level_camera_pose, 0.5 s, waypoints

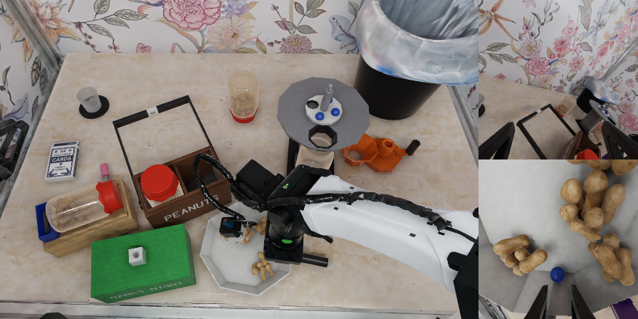R 66 664 191, -2 100 -1, 14 1 99, 25. L -385 449 330, 53 -7 85, 69 -55 -48, 92. Camera 710, -2 86 51, 100 2 0
R516666298498600499514501599025 L404612332553493585569445452092

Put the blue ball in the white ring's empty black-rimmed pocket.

R516672298500600500512500599025 L404612332553493585569445452091
